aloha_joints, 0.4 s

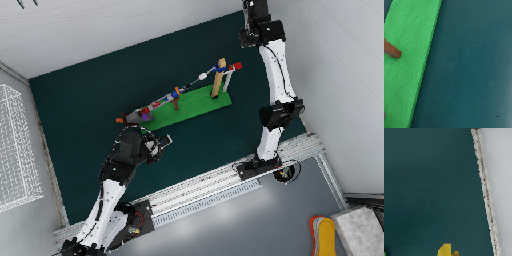R joints -8 116 131 -72 10 -6, 478 -398 270, 50 -24 -83, -13 -97 20, 16. L joints -36 66 45 -28 23 41, 217 68 153, 27 -67 -69, -96 -17 -21, 41. Camera 9 12 1093, 23 -8 -97, -34 -94 0
[-0.625, 1.155, 0.786, -0.483, 0.404, 0.708, 0.45, -0.141, 2.029, 2.281, -1.259, 0.169, -0.110, 0.17]

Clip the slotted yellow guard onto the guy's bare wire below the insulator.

[-0.628, 1.140, 0.774, -0.417, 0.378, 0.690, 0.45, -0.088, 1.824, 2.188, -1.350, 0.246, -0.023, 0.00]
